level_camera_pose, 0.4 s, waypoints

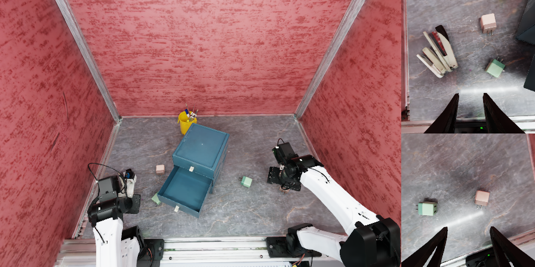R 336 756 369, 15 96 26, 94 -6 -33, 69. L -276 772 295, 0 88 47, 100 2 -5, 39. Camera 880, 0 76 65, 100 0 0
R584689342515596526594494467069 L431693324500588547600502495039

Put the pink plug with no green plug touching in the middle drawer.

R593694343516594530589499454070 L432691327504585553600500491040
